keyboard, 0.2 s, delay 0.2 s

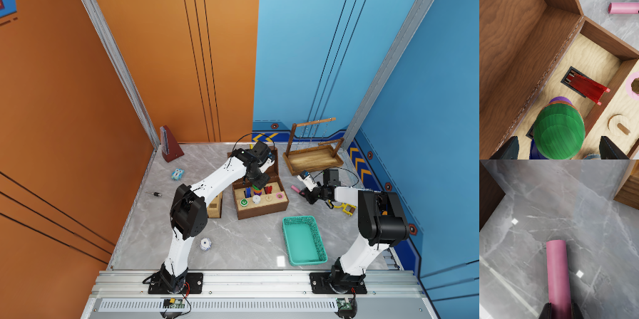R 309 860 514, -42 77 48, 77 2 64, 16. L 79 728 498, 28 92 28, 70 1 -72, 65. Camera 879, -1 76 65, 100 1 0

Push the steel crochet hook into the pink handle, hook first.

R> d1 x16 L> a47 f3 s10 q12 j1
